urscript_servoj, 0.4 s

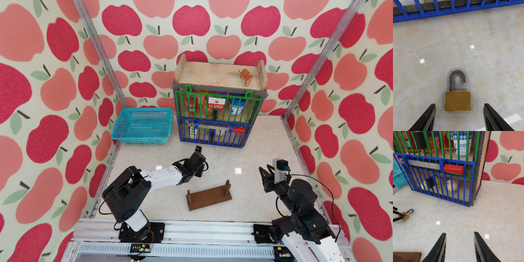R joints 21 17 27 -27 0 1, 220 -236 219, 92 27 -30, 28 -96 -1, 35. L joints -45 94 48 -7 -16 -21, 312 64 49, 59 -21 -78, -32 -95 0, 57. Camera -94 55 867, 62 1 -78, 2 -100 0
servoj([0.3586, 0.2908, 0.4670, -0.4650, 0.0076, 0.0154]) # right
rq_move(158) # right
servoj([-0.7791, 1.6432, 0.8294, -0.1229, -0.2752, -0.3723]) # left
rq_move(99) # left

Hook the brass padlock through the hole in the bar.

servoj([0.3519, 0.2877, 0.4488, -0.4898, 0.0120, 0.0096]) # right
rq_move(161) # right
servoj([-0.7662, 1.7346, 0.8257, -0.0406, -0.2738, -0.3801]) # left
rq_move(96) # left
